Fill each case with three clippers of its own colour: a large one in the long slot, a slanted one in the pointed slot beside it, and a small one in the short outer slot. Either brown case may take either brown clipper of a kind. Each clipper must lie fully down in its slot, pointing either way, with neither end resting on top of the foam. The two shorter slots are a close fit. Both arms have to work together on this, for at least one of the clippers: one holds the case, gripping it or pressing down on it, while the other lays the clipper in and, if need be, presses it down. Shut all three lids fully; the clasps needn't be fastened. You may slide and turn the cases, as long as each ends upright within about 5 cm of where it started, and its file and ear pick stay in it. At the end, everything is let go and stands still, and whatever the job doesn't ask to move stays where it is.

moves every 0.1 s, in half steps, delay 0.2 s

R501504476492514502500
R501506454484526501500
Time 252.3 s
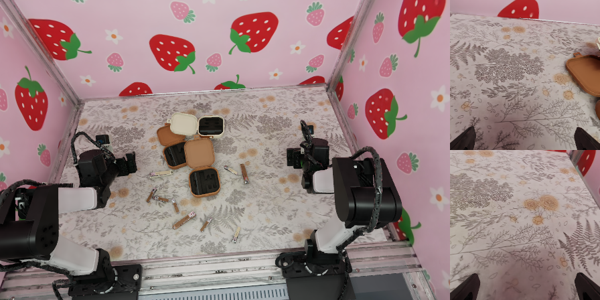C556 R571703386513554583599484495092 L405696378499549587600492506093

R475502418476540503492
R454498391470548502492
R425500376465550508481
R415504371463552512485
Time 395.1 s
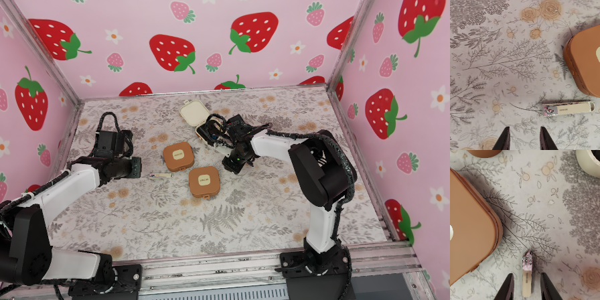C556 R500707372466592521551499586027 L420695365503586552600500495029

R506536492496506498500
R504528496
R504522498
R504520496
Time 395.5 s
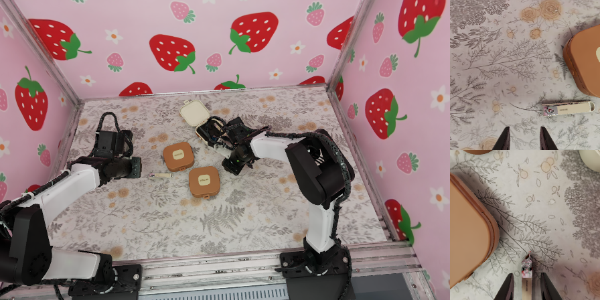C556 R500711372466592521553500585027 L420695365503586552600500495029

R506518494
R506518492
R506518492
R506518492
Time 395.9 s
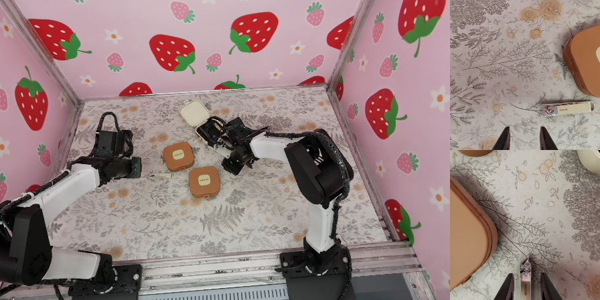C556 R499711373465591522553500585027 L420695365503586552600500495029

R506516494
R504510498
R502504502
hold
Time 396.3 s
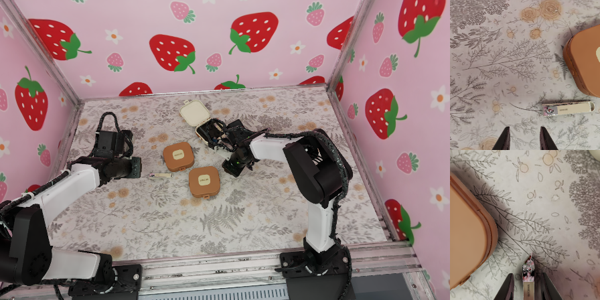C556 R500713372466592521553501584027 L420695365503586552600500495029

hold
hold
hold
hold
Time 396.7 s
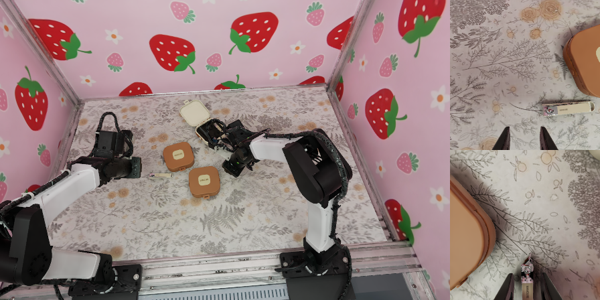C556 R500713372467592521554500584027 L420695365503586552600500495029

R500500500500498500495
R500500500500498500495
R500498500500498500492
R500498500500498500492
R500498500500498500492
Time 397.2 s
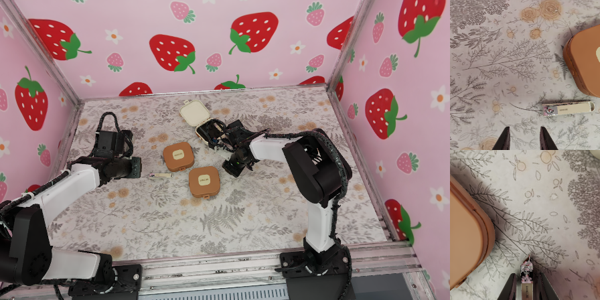C556 R500713372467592521554500584021 L420695365503586552600500495029

R500498500500500500493
R502494498500500498494
R502492494498500498495
R504480492496500498495
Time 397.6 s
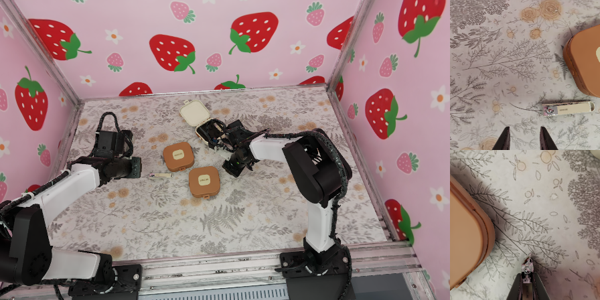C556 R500713372467592521554500584011 L420695365503586552600500495029

R507468490494502496495
R490442503496506498506
R469416522500510500500
R434394566510518509500
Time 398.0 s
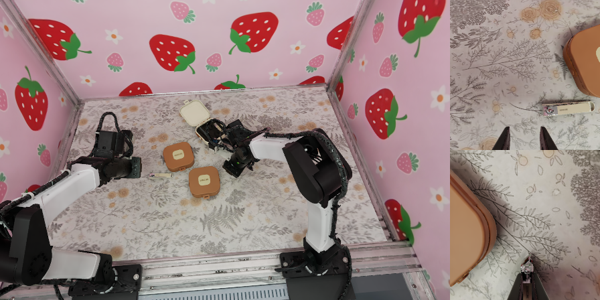C556 R501713371469593519554501584010 L420695365503586552600500495029

R415392595513526515500
R419424624511532515500
R432458634509536513500
R454492644507536512500
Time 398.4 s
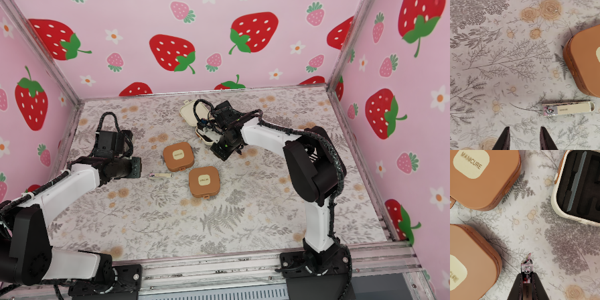C556 R491698380465590526558499582010 L420695365503586552600500495029

R470506651509534513500
R494526644507530510500
R520540643508530508500
R534546608504524506500
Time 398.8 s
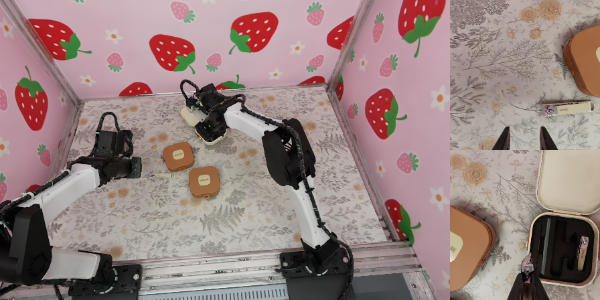C556 R477696405462585537569499572010 L420695365503586552600500495029

R532544578504518504500
R518526543504510504500
R504504532508506506500
R493486524510504507500
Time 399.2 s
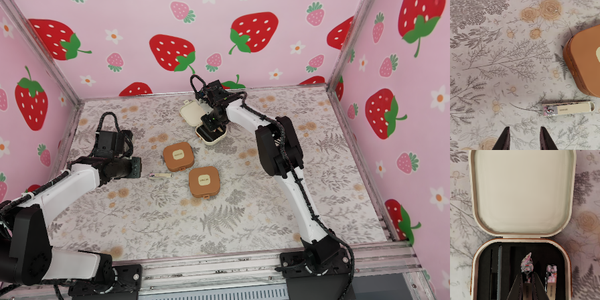C556 R482706420466585541577500564010 L420695365503586552600500495029

R493480522510504507500
R495484518508504504500
R497486516508504504500
R497486516506504504500
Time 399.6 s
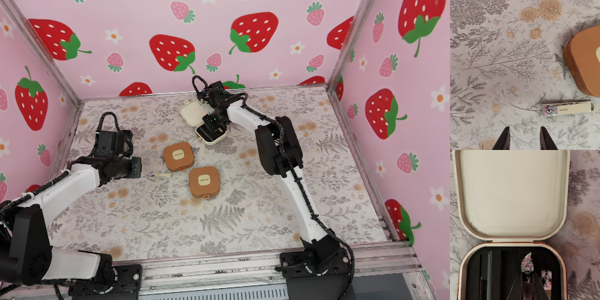C556 R483708422466584542577500563010 L420695365503586552600500495029

R497486514506504504500
R499488512504502504500
R499490510
R500492508
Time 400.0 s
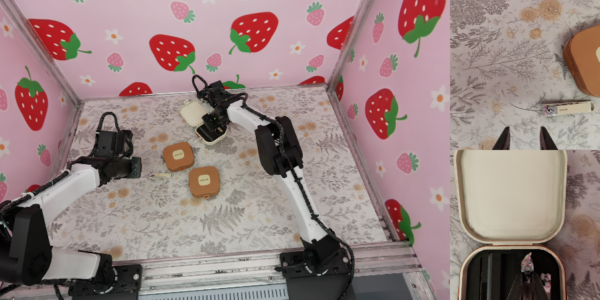C556 R483708422465584543578500563010 L420695365503586552600500495029

R500492506
R500494504
R500496502
hold
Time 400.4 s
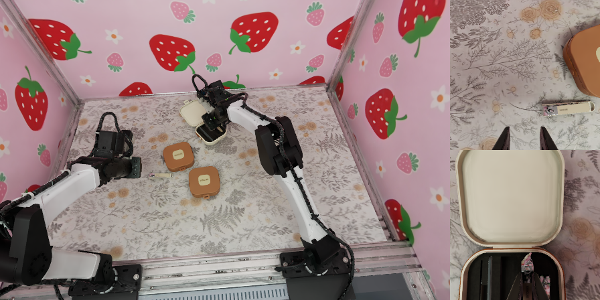C556 R482707423465583544578500563010 L420695365503586552600500495029

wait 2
R502504502
R504510504
R502514504
R500520502
R502522500
R504524498
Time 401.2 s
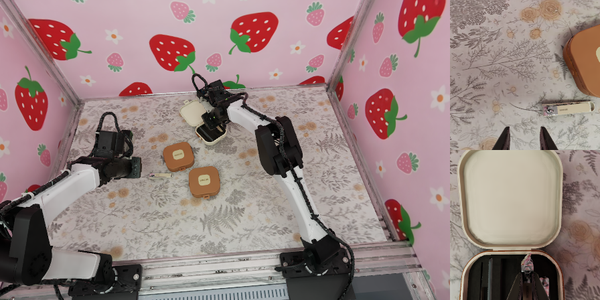C556 R482707424464582545578500563010 L420695365503586552600500495029

R506522494
R509522490
R513524483
R517520479
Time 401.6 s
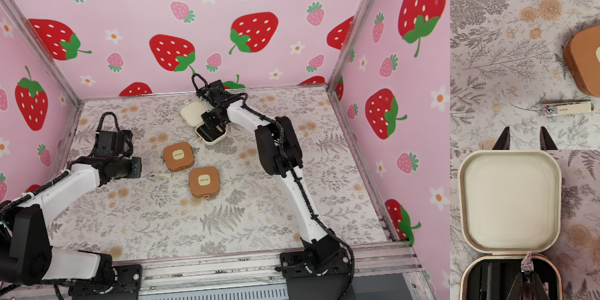C556 R481707425464581546578499563010 L420695365503586552600500495029

R519512479
R517494481
R519492479
R523494475
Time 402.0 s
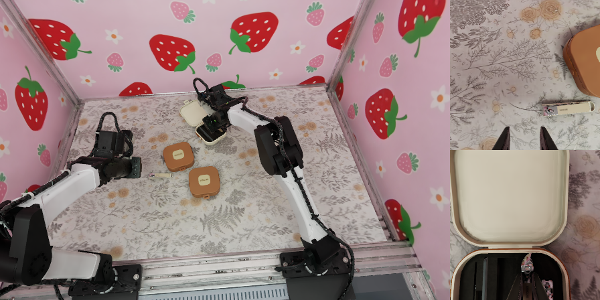C556 R482711423464582545578500563010 L420695365503586552600500495029

R524496473
R526496471
R521496475
R517496479
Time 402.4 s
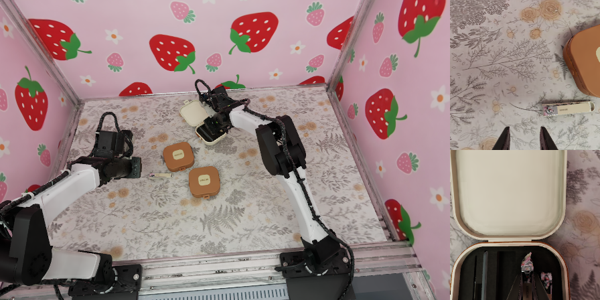C556 R484710422463581546578500563010 L420695365503586552600500495029

R515496483
R515496483
R515496483
R513496485
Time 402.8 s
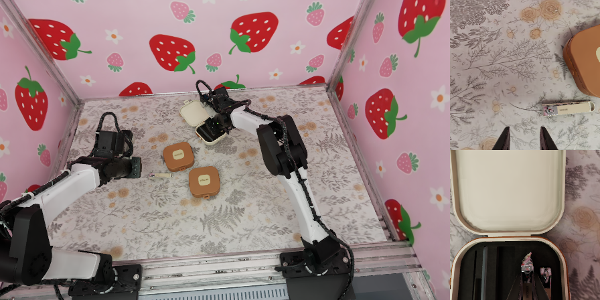C556 R485710421463581546578500562010 L420695365503586552600500495029

R509496488
R502494494
R500494498
R498494500
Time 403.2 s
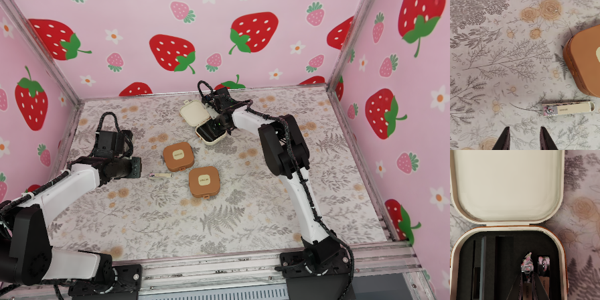C556 R486711419464582544578500562010 L420695365503586552600500495029

R498494500
R498494502
R498494502
R498494502
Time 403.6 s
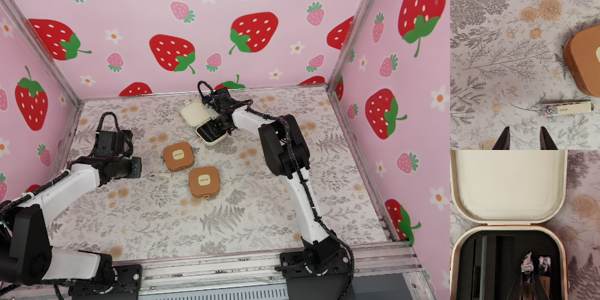C556 R487711418465583543578500563010 L420695365503586552600500495029

R498494502
R498494502
R496494504
R498496504
R496498502
R498498502
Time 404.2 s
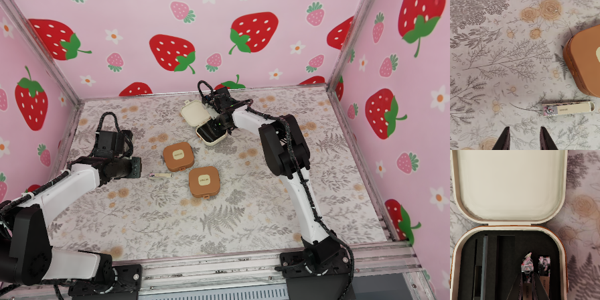C556 R487710418465583543578500563010 L420695365503586552600500495029

R498498502502500500514 L485490485498498500500
R498498504502500500506 L470478472494496502500
R498498502 L426458464500482502500
R500496500 L390442462506470500500
R502492500500502500500 L366452454506462500500
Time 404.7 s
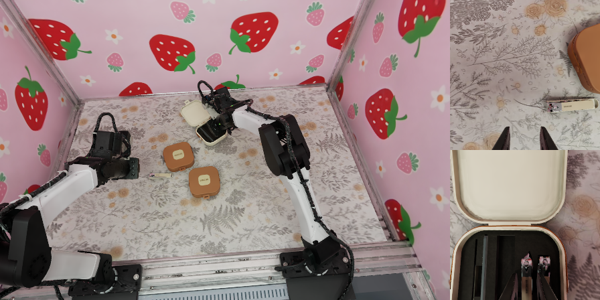C556 R487710418465583543578500563018 L417694363501586550600500498029

R502490498 L361476444498462500500
R504478494496500498500 L395500448494474500500
R505466490494500496500 L426512454492486498500
R497438478492494496500 L471510472
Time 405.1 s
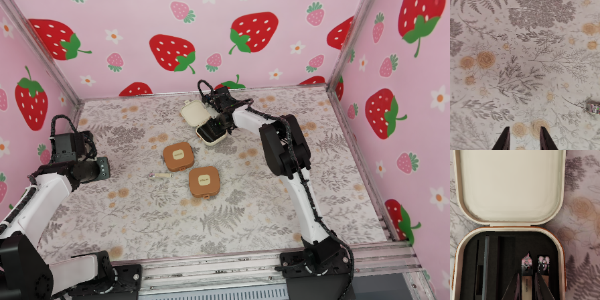C556 R487709418464583544578500563016 L394686357488584553598500522029

R488412471492488496500 L497508482
R463392448494476496500 L507506488
R440388427494464496500 L507504490
R410412395494450494509 L505504490
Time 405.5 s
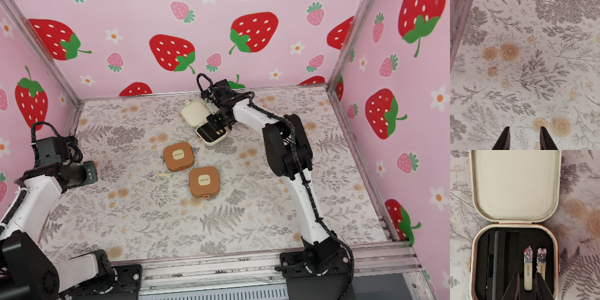C556 R487700417465584541576501564016 L387687354486585551596500526029

R391436376492440494509 L505504490
R387470364490436491511 L504504492
R387488364491434489506 L502502494
R389508370493436490506
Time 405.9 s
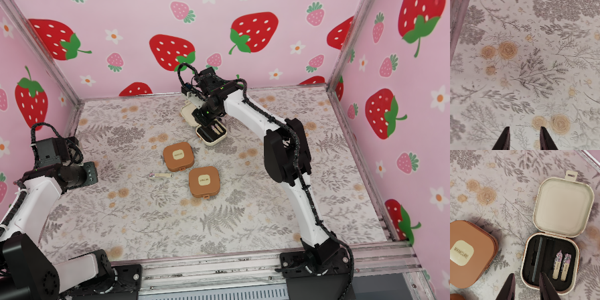C556 R475684407457583536563499578024 L388687353487585551597500525029

R385524375497436490500
R386572383495440488500
R388614388491442485500
R414656399487454481500
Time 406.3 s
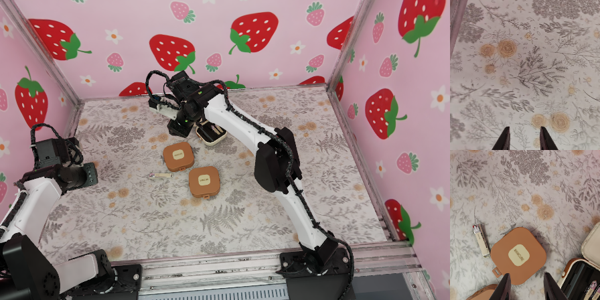C556 R452674385446582521530495595033 L388688353487586550597500525029

R435670412485462479500
R459660440489474483500
R472646466493482490500
R485620483494490492500
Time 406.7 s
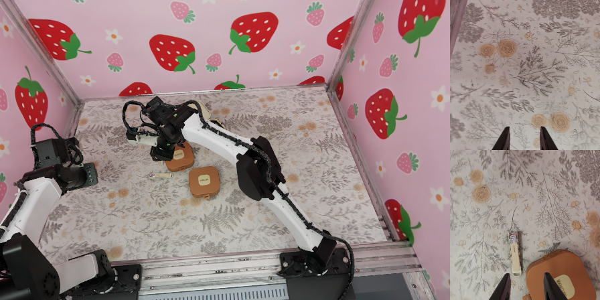C556 R438689369448585506506497600033 L388688353488586550597500525029

R490594493494494494500
R490570493496496496500
R494560492494498496500
R499560488492498494500
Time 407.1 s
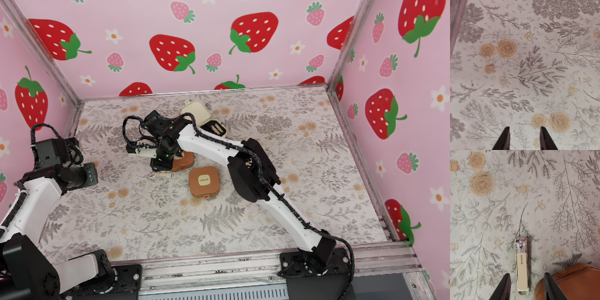C556 R436699367449586503501497600033 L388688353488586550597500525029

R501556486492498492500
R501554486492498492500
R501556486492498492500
R501552486492498492500
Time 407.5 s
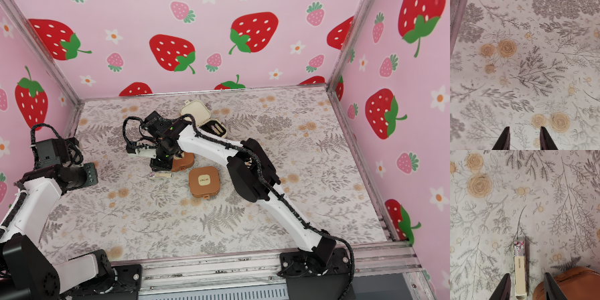C556 R436700368449586504501496600033 L388688353488586550597500525029

R501544488492498494500
R503524490494498496500
R502504496
R502492498
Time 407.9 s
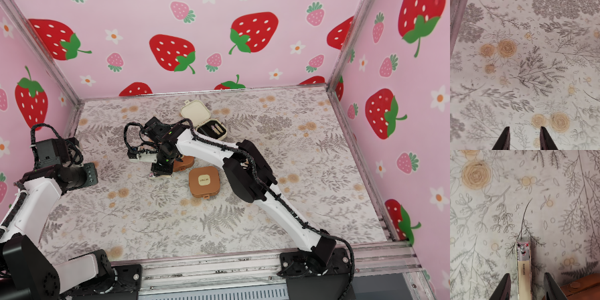C556 R436706366451587501500499600033 L388688353488586550597500525029

R502492500
R502492500
R500492502
R500492502
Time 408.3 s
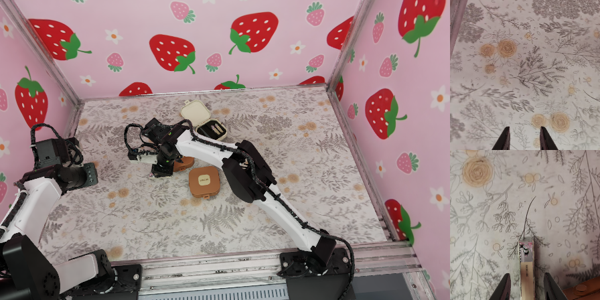C556 R436708366452588500500500600033 L388688353488586550597500525029

R498492504
R498490504
R498492504
R498492504
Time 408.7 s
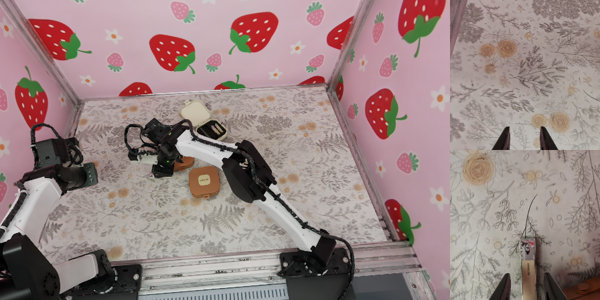C556 R436708365453588499500501600033 L388688353488586550597500525029

R498492504
R496502504504498504500
R494512506504498504500
R496522504
R500530500500498500500
R504534498
